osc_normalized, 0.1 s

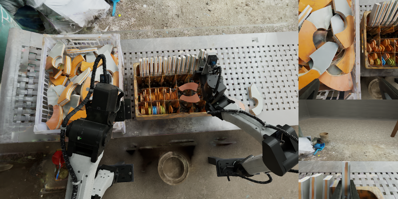R 490 -130 198, 99 -1 -17, 0 -100 2, 12. L 276 254 311, 48 1 -87, 0 -100 -1, 94. Camera 139 141 914, 24 -3 -97, -5 -100 2

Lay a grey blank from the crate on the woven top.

[0.004, -0.016, 0.134, 0.004, 0.007, 0.002, 1.00, 0.000, 0.000, 0.000, 0.000, 0.000, 0.000, -1.00]
